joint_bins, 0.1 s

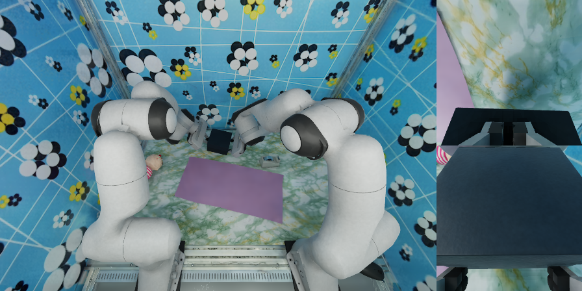R joints 27 34 -1 -116 85 148 -83, 547 -3 73, 13 64 -76, 98 -20 0, 69. L joints 0 34 -7 -112 -52 129 -3, 573 138 89, -12 -66 -75, 99 -16 -2, 8. Camera -114 66 881, 63 1 -77, 0 -100 -1

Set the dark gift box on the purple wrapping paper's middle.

128 123 129 120 130 128 123 229 128 123 125 119 121 133 132 29
